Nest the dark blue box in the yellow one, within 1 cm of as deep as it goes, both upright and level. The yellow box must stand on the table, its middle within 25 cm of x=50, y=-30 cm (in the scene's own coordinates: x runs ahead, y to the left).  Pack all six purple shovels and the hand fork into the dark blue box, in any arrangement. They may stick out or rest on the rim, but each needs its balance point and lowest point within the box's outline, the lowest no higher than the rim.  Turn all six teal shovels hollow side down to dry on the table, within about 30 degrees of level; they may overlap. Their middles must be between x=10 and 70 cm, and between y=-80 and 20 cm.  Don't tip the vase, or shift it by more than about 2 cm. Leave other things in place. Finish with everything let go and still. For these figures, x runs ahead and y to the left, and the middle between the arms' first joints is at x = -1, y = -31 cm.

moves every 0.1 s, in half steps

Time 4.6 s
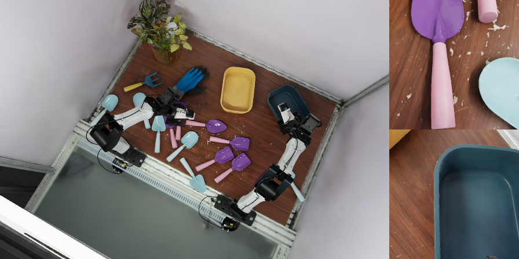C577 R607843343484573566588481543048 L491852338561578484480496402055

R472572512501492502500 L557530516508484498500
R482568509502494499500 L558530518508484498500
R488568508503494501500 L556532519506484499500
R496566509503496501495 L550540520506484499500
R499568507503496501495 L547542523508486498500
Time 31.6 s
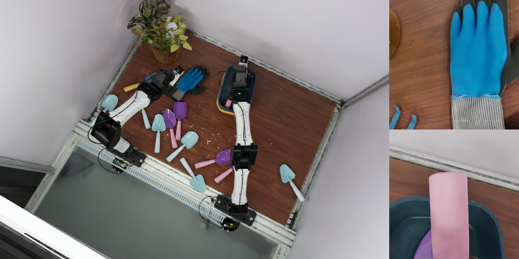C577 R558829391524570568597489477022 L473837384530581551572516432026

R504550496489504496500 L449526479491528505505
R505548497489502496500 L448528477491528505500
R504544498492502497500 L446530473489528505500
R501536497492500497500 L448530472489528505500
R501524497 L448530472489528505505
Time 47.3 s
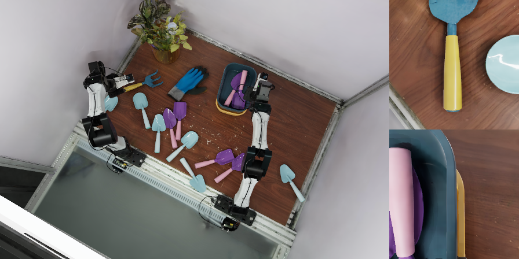C577 R572846377499577563595521476008 L411845381532589532536520409047

R497530495 L519536524487500496500
R496534493 L526554534481498494500
R496530496 L527556545483498493500
R497514499 L524548553488496495500
R498510501 L523544555488494495500
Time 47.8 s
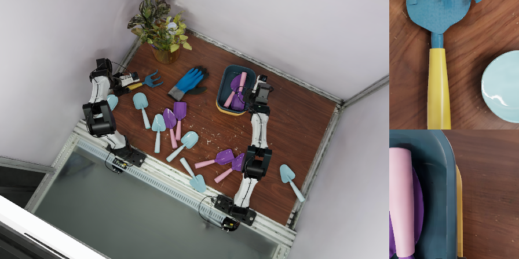C577 R572850376499577564595521476008 L417857385536591518536504407047

R497508499499498498527 L523548554491494496500
R496510497499498498527 L522554547491494496500
R496512496497498499520 L514562536494496496500
R494520488493498499500 L508564529
R498500483488498499500 L504548525
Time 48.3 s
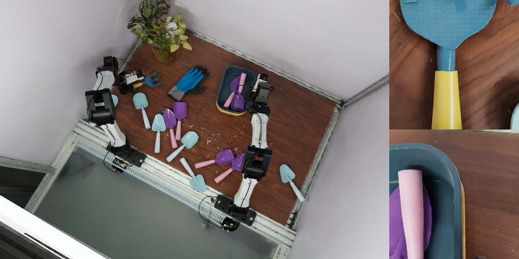C577 R573848378499574567595522477033 L419867389538592513538497407047

R504468482488498499500 L505536518
R512436483491498500500 L505530511
R508424471495502498500 L505524506501500497491
R497434450492504497500 L506520504499500498491
R484470423487508496500 L507516501499500498482
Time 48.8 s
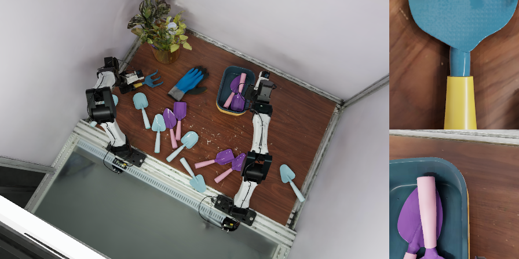C577 R572834375500574567595522477033 L419870391537592515538500408036

R478508408481514494500 L507514501499500498482
R469538399477518494500 L506514499496500497482
R477540429481514494500 L507512501496500497484
R489528447487514496500 L511482499496500497485
R499518458490516494500 L515452499496500497486
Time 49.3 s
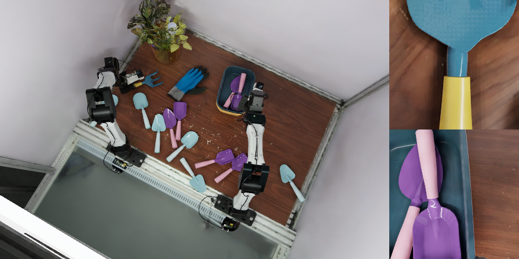C577 R565836360505579561594517470033 L419870391537592515538499408022

R497518454492516493500 L518424500498498496491
R489516447492514493500 L534408501503494496491
R485516445492514493500 L548398498504490496491
R494512456493514495500 L547414496504490496490
R494514452492516493505 L552432496502486495490
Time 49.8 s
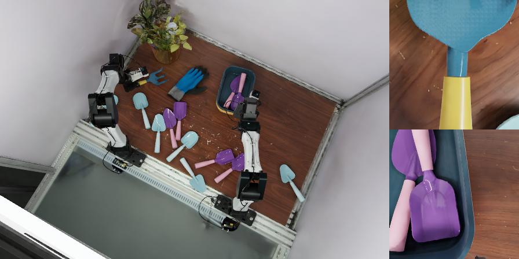C577 R561837351510581558592514464034 L427859390539591514540498408022

R490518445491516491505 L554448495501484493490
R485524431489518492500 L562454494503482492490
R485522429489518492500 L567458491504482494490
R487520430488520490500 L567462491504478494490
R488522428487520491500 L566464498505478493490
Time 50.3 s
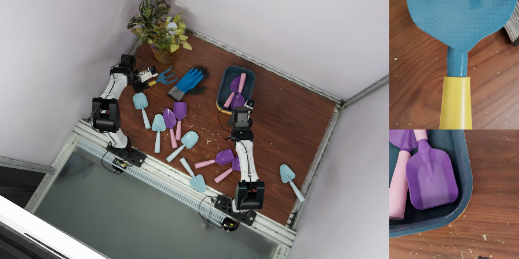C577 R555839340516582555590511457038 L441855386541590514546493412022

R488526423484520490500 L562466502506476495490
R490528418484522490500 L558466504509476495490
R490530418483522488500 L559464506509476495490
R492530417483522488500 L559464506509476495490
R492528417483522488505 L560462508511474495490
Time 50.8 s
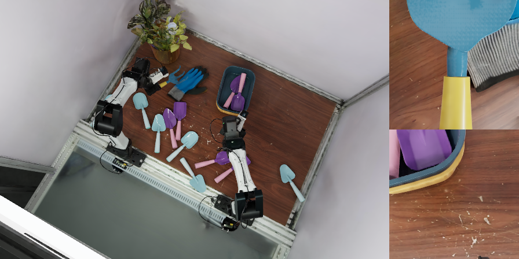C577 R548841327522583551586508450039 L456853383543589516554489416022

R495528415482522487505 L558462509511474495490
R494526413482522487500 L558462509511474495490
R496526412481522485500 L560460512511474495490
R498528411481524485500 L561460514512474494490
R500526411481524485500 L562456516512474494490
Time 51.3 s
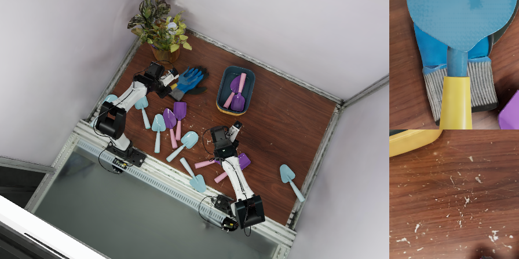C577 R541843313528585544582504442042 L471852379542589519562487423022

R501526410481524485500 L564452519514474493490
R501524410480524483500 L565448523515474490490
R501524410482524482500 L568446528517474489490
R503522409481524480500 L571448529515474490490
R507522407481524480500 L571454529513474491490
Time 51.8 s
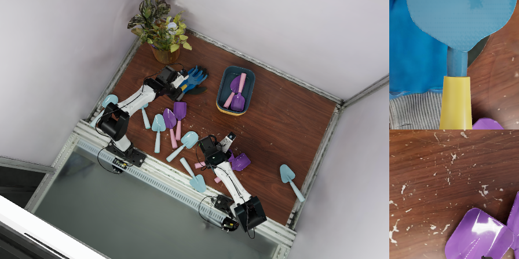C577 R534846301531587538577500436042 L483848377543587523568485429022

R508518409483524479500 L573458528513474491490
R510516408482522478505 L569460526513472491490
R510516408484522477505 L571458525513472491490
R512516409483522475500 L572454527512474489490
R515516410482524473500 L574454527514474488490
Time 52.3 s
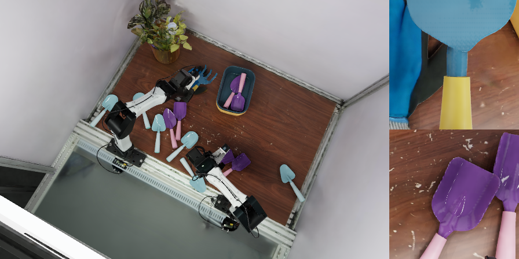C577 R527848288535588532571497430047 L498846375542586527575483436022

R515518410481524471500 L572454527512474489490
R515518410479522472500 L572456522512474489490
R512514409480522474500 L572454522512474489490
R512512409480522474500 L570456519511474490490
R521506431483518475500 L568458519511472490490
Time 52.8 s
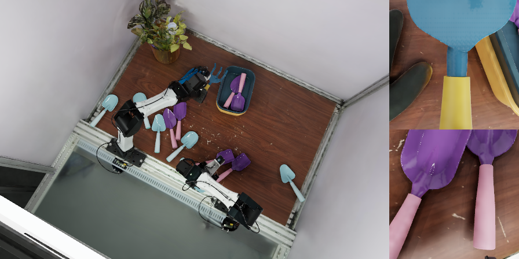C577 R522851274540588524565491425047 L513843373544584532580480443022

R530502453486514476500 L567460518510472493490
R536496473488510477500 L571462516510472493490
R536494478488506477500 L574460514509472491490
R536494482487504478500 L578460512509470491490
R536494482487502478500 L555464515508474494490
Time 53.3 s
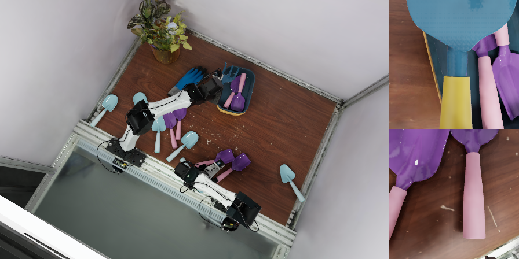C577 R522852271543588520561488422047 L530840371544582537584477452022

R530494485487502479500 L548466516508474494490
R525492487492500484500 L544466516509476495490
R518492491495500489500 L549466518509476495490
R513494495496500493500 L547468512509478495490
R508496498 L535472512508480498490
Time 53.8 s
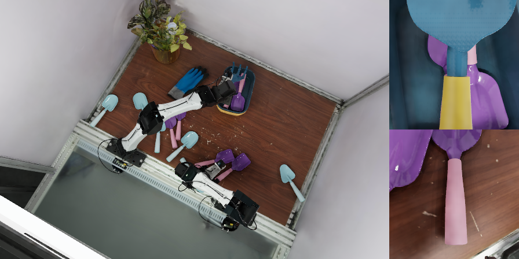C577 R525851269549585516559480422047 L542838370543581540588474460022

R503498501 L514474515508482498490
L512476519509484500490
L507476519511486499490
L514474520510486497490
L513476516510488497490
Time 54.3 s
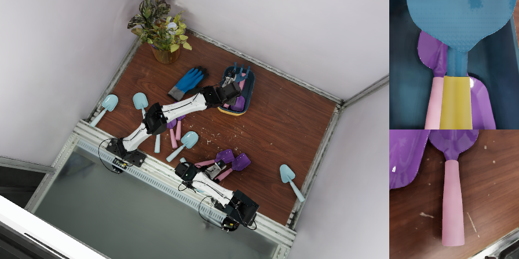C577 R526851269550585515559479422047 L546837370541581542589473464022

L515474517510488497490
L513474516511488499490
L513474516511488499490
L505478515511490499490
L497480517511492499490
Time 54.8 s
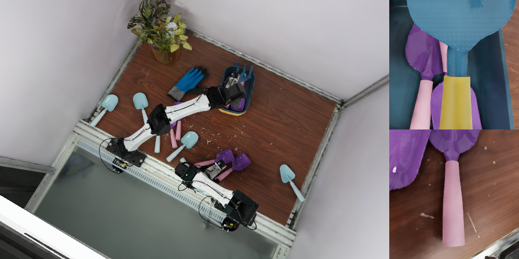C577 R526851269550585515559479422047 L550836369541581543590472466022

L494480519511492499490
L495480521511492499490
L495480521511492499490
L495480521511492499490
L496480518509494500490
L498482514506496499490
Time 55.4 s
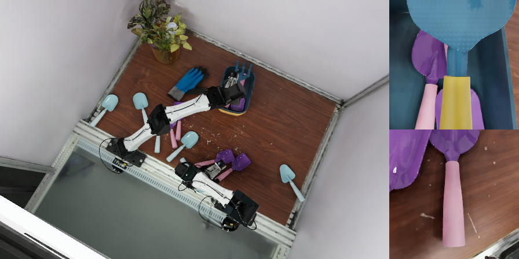C577 R526851269550585515559479422047 L549835371539579546591474468022

L500486509
L498498505
L496508502
L498508501
L500506500
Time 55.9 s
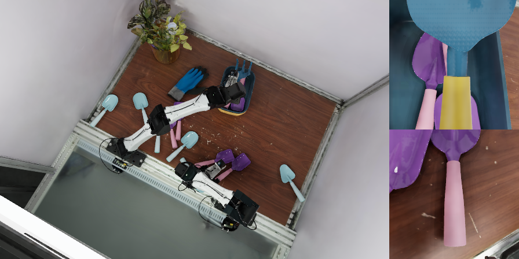C577 R526851269550585516559479422047 L549833371540578548591474468022

L501506497
hold
hold
L502494499
L502494499
L502494499
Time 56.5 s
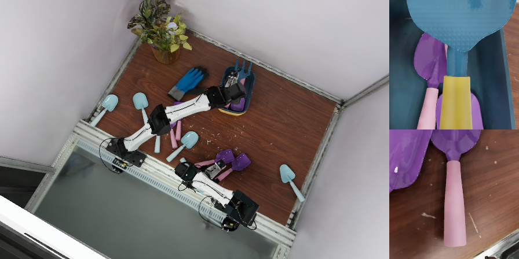C577 R526851269550585516559479422047 L549834371539579548591474468022

L502496499
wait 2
R517512507506500504500 L501522497490504503504
R531524513511500508500 L502546495480508505500
R547534517517500512500 L503570492471510510500
R548534520519498515500 L498590492466512513500
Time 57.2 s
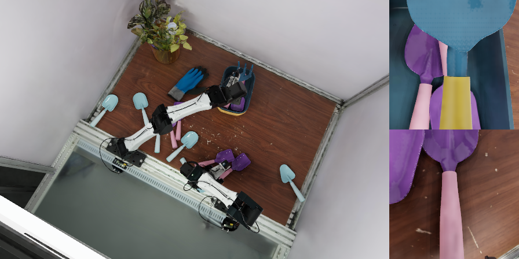C577 R531855270548586518558484420047 L551839371540582541590472467022

R540536527522496516500 L492596493471510513500
R537538528522496516500 L489594488479508511500
R527546527519494515500 L494572488488506506500
R522550525518494513500 L499556489493506504500
R507556523513492509500 L505522497
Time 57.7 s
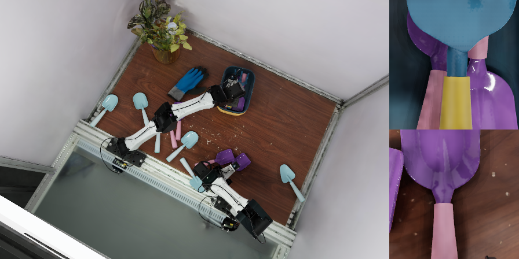C577 R540863273542587525558496419047 L549854369534589530592475469022

R496560520511494508500 L507508501500504496500
R491548518510494506500 L504506500500504496517
R492538515507496505500 L502506499499504498517
R493520513507498505494 L499502498499504498512
R496510509506498504494 L500494500
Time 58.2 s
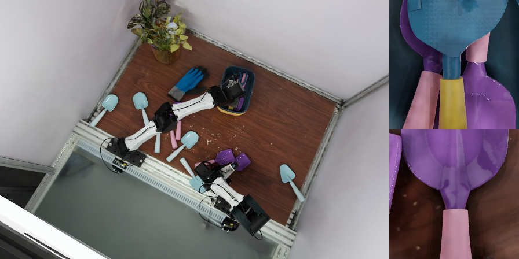C577 R539871275539587529560500420043 L550855369536589529591474468038

R500506504503498501489 L498496501
R503506501502498499489 L498490501
R504506498502498499489 L498486501
R504506498502498499489 L498486501
R504504498500500500489 L498484501
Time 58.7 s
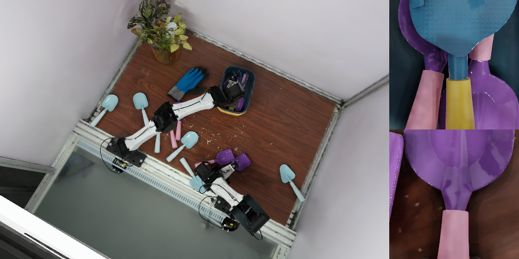C577 R539871275539587530560500420024 L549856369536589529591474467038

R503502501500500500489 L501486502
R500500500500500500489 L501492502
R500500500501500502494
R500500500501500502494
R500500500501500502494 L501468502508496498500
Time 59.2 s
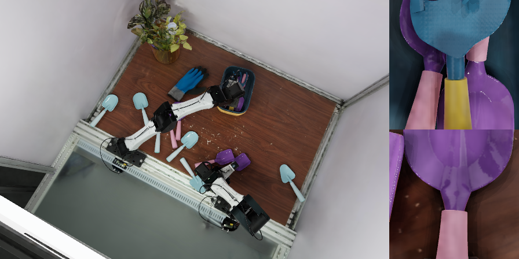C577 R539871275539587530560501420023 L549855369537588529590473467038

R500500500500500500504 L501438502517494494500
L501412502525492492500
L487398496529488492500
L478404482529486495500
L478442480521488498500
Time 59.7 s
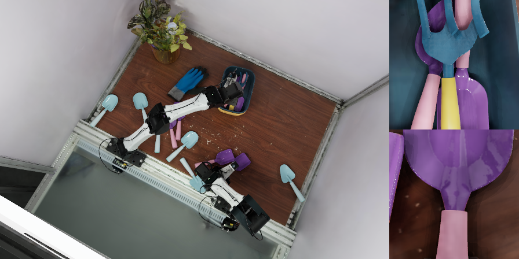C577 R539871275539587530560501420023 L547838369540582541590473466038

R503470505 L477476480514488502500
R505442509500498500500 L470504481507488505500
R505414515 L462518479504488507500
R513410529499490498500 L461514472501490506500
R528420537496486496500 L464504469502490504500
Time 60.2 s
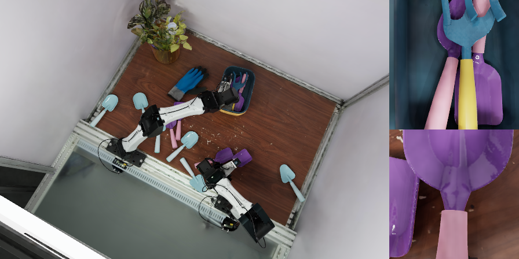C577 R540860280536587533560505420023 L539837364535582545593477470038

R534438537494484492500 L469498471504490503500
R529448544494478492500 L463502467502490504500
R523456551495474494500 L454510463501488506500
R522460561498474496500 L445514458500488509500
R519460569500474500500 L445514458500488509500
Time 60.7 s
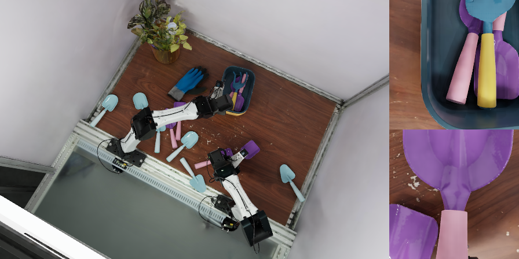C577 R549852287539586532565499424023 L530837357531584545594479473038

R511462575501472502500 L444514456500488509505
R507462580502472504500 L441516458500488509505
R503466581503470505500 L438518457501488511500
R502468584504472504500 L436518458499486512500
R499468588505472506500 L436518458500486513500
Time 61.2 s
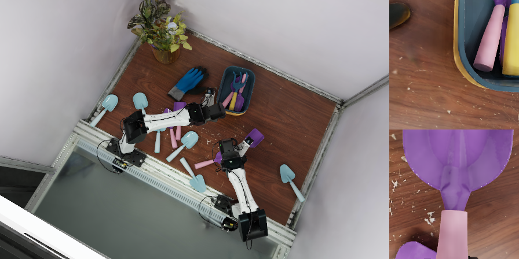C577 R555847299537586535573497432023 L520838348527586544596482478043

R497468591507472505500 L434518457500486513500
R496468594508472507500 L428522456499488516500
R494468595508472507500 L428522456499488516500
R491470597508474507500 L429522457499488516500
R487470598510474506500 L427522458499486516500
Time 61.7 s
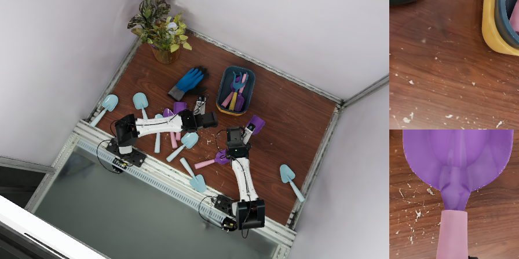C577 R558844313532587538581496441023 L509839340521588543597485483043

R485474599510474506500 L425522457500486518500
R485474599510476506500 L425522457500486518500
R485474599511476508500 L423522458500488518505
R482476598511476508500 L421522459501488520505
R480478598511476508500 L421522459501486520500
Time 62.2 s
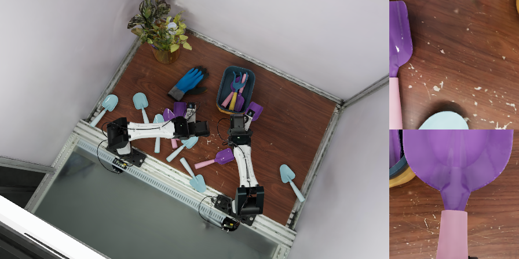C577 R559843328528587541587496450023 L498841331515590542599489488047

R476480599510478506500 L421522459501486520500
R474482600510478506500 L419522460501486520500
R474482600512478505500 L418520461502488521500
R475482598510480506500 L416520462502488521500
R474482596511480508500 L416520462502488521500
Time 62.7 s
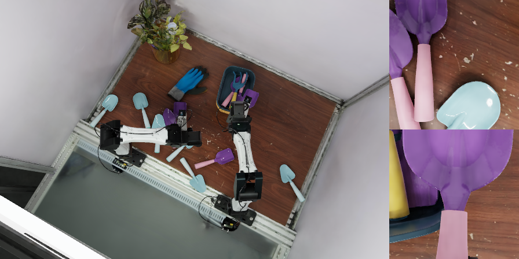C577 R557842343523586545591497459023 L487842322510591540599493493047

R474484596511480508500 L435518477503488519500
R474488591508480507500 L453514490505490518500
R475490584507480505500 L469512500505494515500
R475490575505482506500 L473512500505496515500
R477492561505484506500 L476512501505498515500
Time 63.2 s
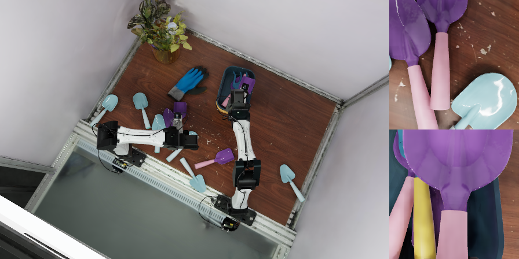C577 R555842358519585549594497467023 L483843319507592539600494497047

R480492544504486507500 L476512501505498515500
R481492539504488507500 L479512502505498513500
R482492536504490507500 L484510504504500512500
R481492539505490506500 L490508503502500508500
R480494537505490506500 L496506502
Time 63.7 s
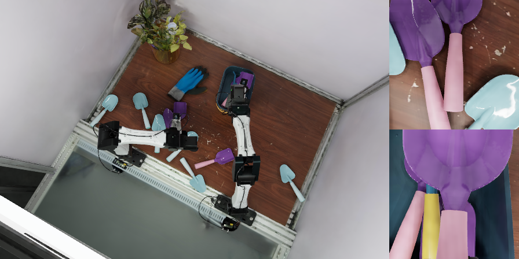C577 R554842363518585549596497471023 L480844320501591541600500497047

R482494536504490507500
R480492537505490509500
R480492537506490508500
R483494529505492506500
R483494524505492506500
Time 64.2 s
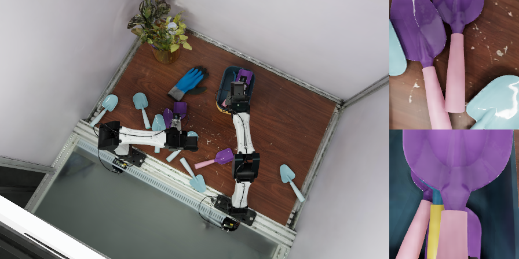C577 R554842366516585549596497473023 L480844320501591541600501497047

R483494520504494507500
R483492520506494508500
R483492520506496508500
R483492520506496508500
R487492518505496506500
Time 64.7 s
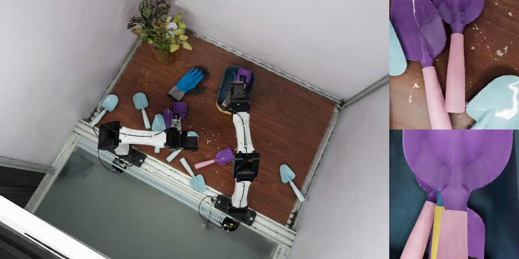C577 R553841367514585550597499474023 L480844320501591541600501497047

R489494514504496504500
R493496508
R496498506
R498498505
hold
